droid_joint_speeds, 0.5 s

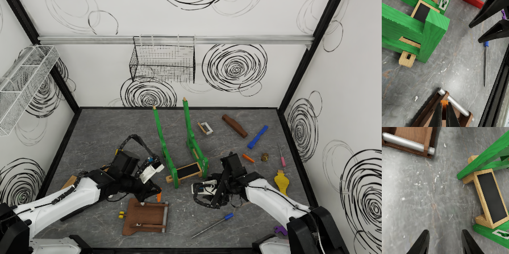R joints 22 74 37 -25 -30 -71, 227 -119 84, 19 61 -77, 95 9 30, 39. L joints -35 75 42 -23 28 2, 216 62 116, 15 -67 -73, -74 -56 37, 7. Camera -125 -53 897, 64 -1 -77, -1 -100 1

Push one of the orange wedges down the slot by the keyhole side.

[0.21, 0.13, -0.07, 0.31, 0.06, 0.02, 0.58, 0.07, 0.12, -0.05, 0.43, 0.06, 0.18, 1.00]
